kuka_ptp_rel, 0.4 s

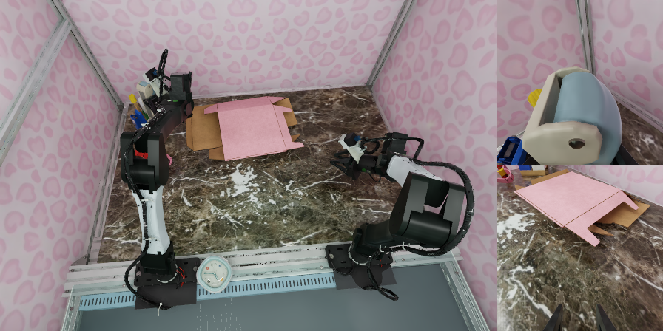R joints -23 78 37 -22 -56 -60, 299 -279 104, 56 66 -50, 77 -64 0, 32. L joints -9 125 101 -9 -60 -22, 568 353 193, 55 79 -28, 79 -60 -14, 49. Camera -164 39 869, 52 -2 -85, -8 -100 -3

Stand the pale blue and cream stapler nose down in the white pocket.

R: GRIP(30.7)
L: PTP_REL {A1 -0.06, A2 0.18, A3 0.19, A4 -0.05, A5 0.00, A6 0.05}
L: GRIP(5.8)
